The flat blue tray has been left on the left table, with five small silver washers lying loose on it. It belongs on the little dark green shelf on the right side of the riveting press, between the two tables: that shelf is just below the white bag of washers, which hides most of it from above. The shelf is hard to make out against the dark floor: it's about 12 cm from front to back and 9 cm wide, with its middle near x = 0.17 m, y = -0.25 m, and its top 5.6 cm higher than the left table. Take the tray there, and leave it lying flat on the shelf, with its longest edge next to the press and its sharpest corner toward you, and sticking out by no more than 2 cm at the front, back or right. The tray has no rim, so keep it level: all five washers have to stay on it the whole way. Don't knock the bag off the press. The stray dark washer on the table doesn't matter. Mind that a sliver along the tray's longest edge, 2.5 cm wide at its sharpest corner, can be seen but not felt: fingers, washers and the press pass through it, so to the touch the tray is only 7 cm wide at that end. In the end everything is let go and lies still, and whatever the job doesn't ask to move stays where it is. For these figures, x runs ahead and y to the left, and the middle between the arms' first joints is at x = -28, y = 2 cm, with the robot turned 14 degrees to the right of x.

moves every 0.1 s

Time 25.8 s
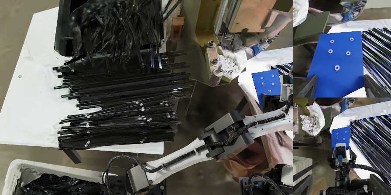C562 R615666358499589546600501502094 L613719373496557582600497508075

L476500536506491504490
L475500535506491504490
L477501533505492504490
L479502531505492504490
L479503530505492504490
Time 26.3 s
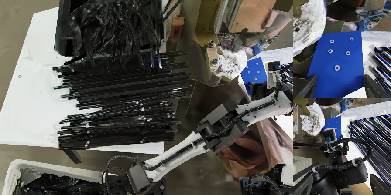C562 R615666358499589546600501502094 L603720386486556581598497519075

L480502527506493504490
L482501521505495504490
L486500517505496504490
L491499512505497504490
L493498511505497503490
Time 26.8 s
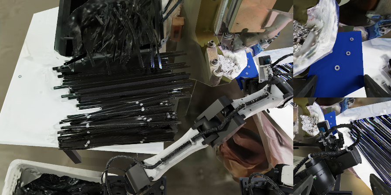C562 R615666358499589546600501502094 L597722392480556581597499524075

L494499510505498503490
L493501511505497503490
L493501511506497503490
L494504509505498503490
L496507507505498502490
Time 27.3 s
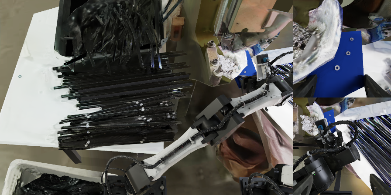C562 R615666358499589546600501502094 L596723394479555581597499526075

L497508505505499503490
L497504505505499503490
L497501505505499503490
L498498505505499502490
L497498504505499503490
